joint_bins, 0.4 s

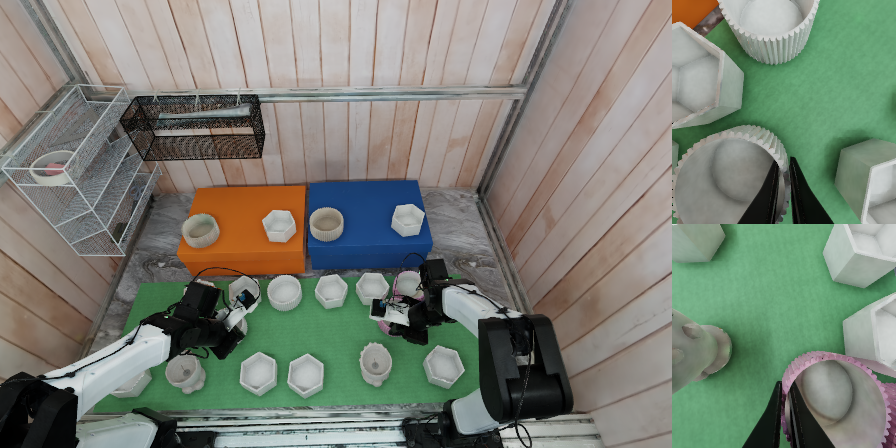R joints 4 86 41 -38 -30 -77, 238 -205 34, 8 51 -86, 99 -14 1, 10. L joints -20 72 32 -25 12 22, 237 180 38, 32 -33 -89, -71 -70 1, 9. Camera -120 -64 885, 64 -1 -77, -3 -100 -1

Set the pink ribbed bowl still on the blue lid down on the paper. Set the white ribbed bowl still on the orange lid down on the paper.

128 127 128 128 129 128 85 129 128 128 127 129 129 83
